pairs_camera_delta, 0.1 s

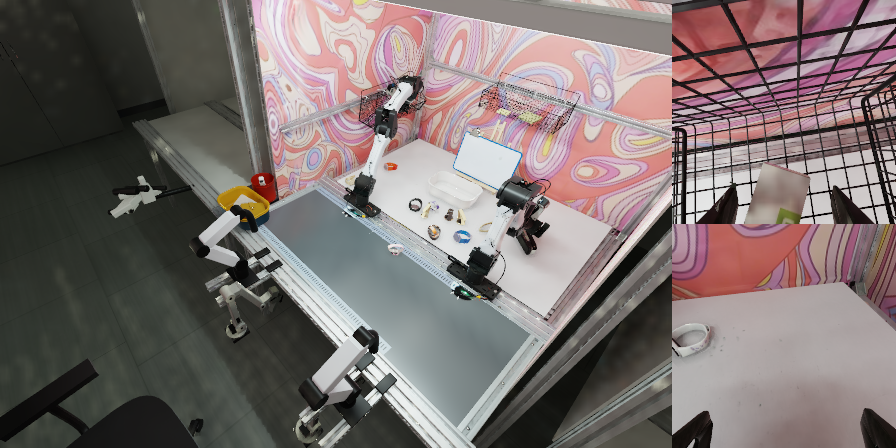R 853 -15 1416, 83 -8 55, 48 61 -63, 87. L 291 -591 1776, -38 17 91, 85 -33 42, 54. Camera 1037, 0 -74 -67

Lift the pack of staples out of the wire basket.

R: position x=+0 y=+0 z=+0 | L: grip=-5
